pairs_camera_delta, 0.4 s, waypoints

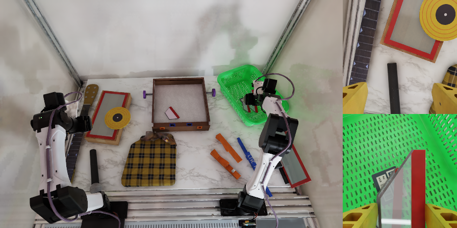R 456 -84 1120, 4 -10 99, 100 -4 -4, 46. L -385 53 837, -7 14 99, 98 -17 10, 60. Camera 986, -1 -52 -85

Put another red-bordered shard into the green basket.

R: position x=+1 y=+0 z=+3 rotation rx=+1.2 ry=-0.1 rz=+0.1 grip=-11 | L: position x=+0 y=+1 z=+0 rotation rx=-0.2 ry=+0.3 rz=-0.4 grip=+1
